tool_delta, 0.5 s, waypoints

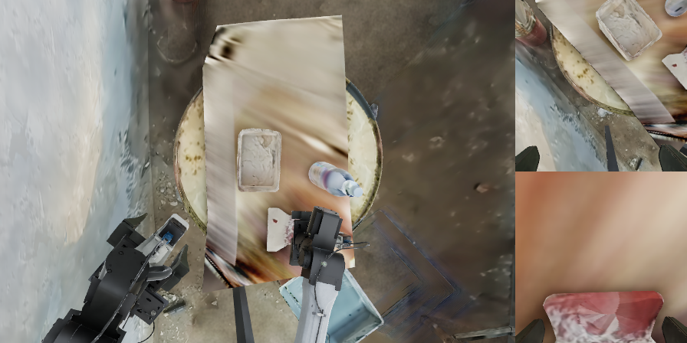R 211 932 -244, 2 100 1, -4 1 -100, 92. L -106 667 -174, 33 86 38, 75 0 -66, 92. Camera 1850, 10 99 -8, 99 -10 0

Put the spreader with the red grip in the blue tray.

R499501504501501500500 L500500500
